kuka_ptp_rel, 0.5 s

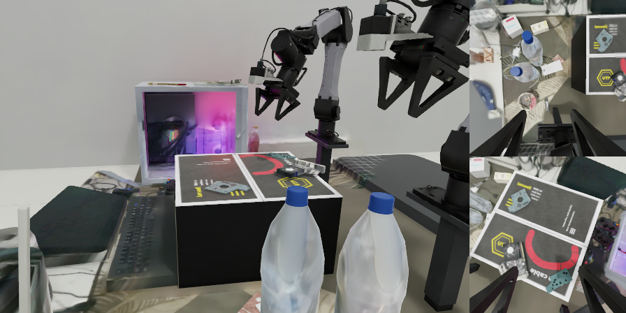R joints 41 83 62 -37 10 15, 293 -91 363, 50 21 -84, 38 -92 -1, 91. L joints 20 61 70 -76 9 18, 213 363 447, 41 -1 -91, -1 -100 1, 69. Camera 543 806 507, -16 -94 -29, -99 16 1

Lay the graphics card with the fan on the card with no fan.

R: PTP_REL {A1 7.02, A2 7.42, A3 1.39, A4 5.37, A5 0.24, A6 1.52}
L: GRIP(68.9)
